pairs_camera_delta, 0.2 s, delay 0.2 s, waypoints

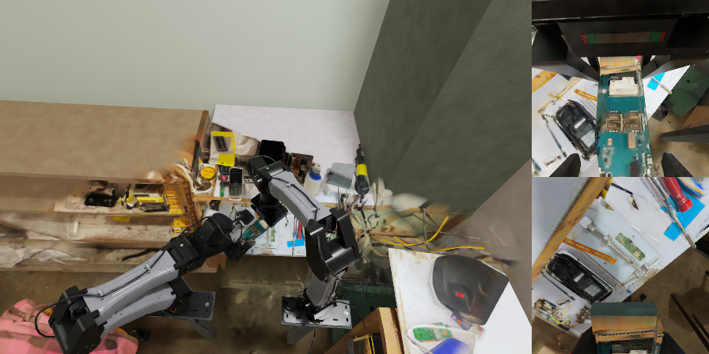R 6 135 962, -4 57 82, 66 63 -40, 48. L -64 180 920, 56 -3 83, 63 67 -40, 70. Camera 1029, 3 -56 -83

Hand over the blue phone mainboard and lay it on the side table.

R: position x=+2 y=-1 z=+1 rotation rx=+0.3 ry=+0.6 rz=-0.9 grip=-9 | L: position x=-16 y=+7 z=-14 rotation rx=+0.7 ry=+1.2 rz=-0.5 grip=+1
